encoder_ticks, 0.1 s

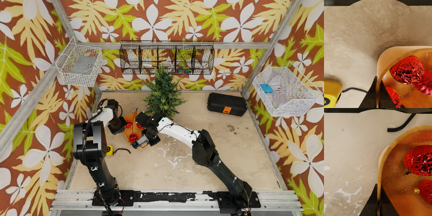R joints 56 146 136 -69 -7 -70, 283 149 49, 1 22 -98, 80 59 14, 3. L joints 5 108 72 -48 7 -31, 364 319 48, 14 -11 -98, 57 -80 17, 3. Camera -122 62 883, 62 1 -78, 1 -100 0
2680,3704,3597,1258,1970,1248,3,2110,3274,2872,1503,2129,1700,3

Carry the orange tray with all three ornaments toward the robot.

2694,3648,3590,1227,1972,1221,0,2119,3162,2843,1440,2121,1656,0
